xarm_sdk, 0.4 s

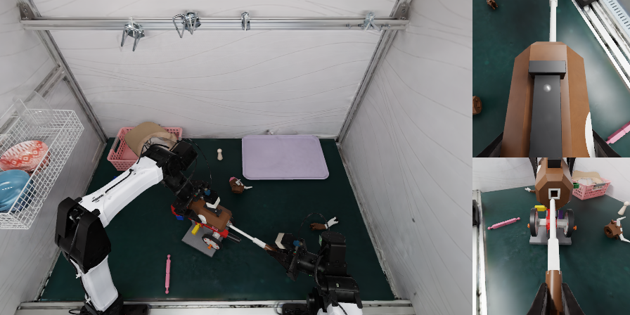R 152 -171 146, 46 82 -34, 88 -47 4, 16. L 265 37 185, -23 -52 -82, -89 45 -4, 68. Camera -125 -61 900, 65 -1 -76, -1 -100 0
right.set_servo_cartesian([151.6, -171.2, 145.9, 173.9, -70.0, 67.4])
right.set_gripper_position(147)
left.set_servo_cartesian([264.6, 37.1, 185.0, -176.9, -34.7, -118.6])
left.set_gripper_position(637)

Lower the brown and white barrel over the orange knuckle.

right.set_servo_cartesian([156.8, -168.5, 147.7, 176.1, -69.7, 65.7])
right.set_gripper_position(0)
left.set_servo_cartesian([262.1, 39.7, 180.4, -179.9, -35.4, -117.4])
left.set_gripper_position(251)
